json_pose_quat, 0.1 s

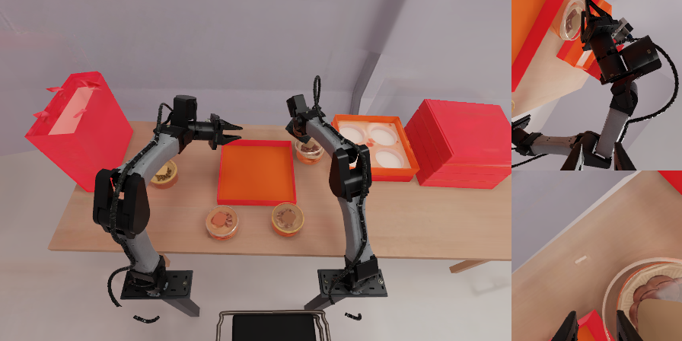R 561 -185 90, 53 -15 -83, -57 -79 -22, 33. L 405 58 263, 21 -93 -29, 55 -13 83, 27. Camera -177 27 909, 56 -3 -83, -1 -100 3
{"right": {"position": [0.561, -0.185, 0.090], "rotation": [0.021, -0.902, 0.321, -0.289], "gripper": 0.033}, "left": {"position": [0.405, 0.058, 0.263], "rotation": [0.590, 0.746, 0.295, -0.092], "gripper": 0.027}}

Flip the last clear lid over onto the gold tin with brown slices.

{"right": {"position": [0.574, -0.175, 0.076], "rotation": [0.022, -0.863, 0.397, -0.310], "gripper": 0.028}, "left": {"gripper": 0.028}}
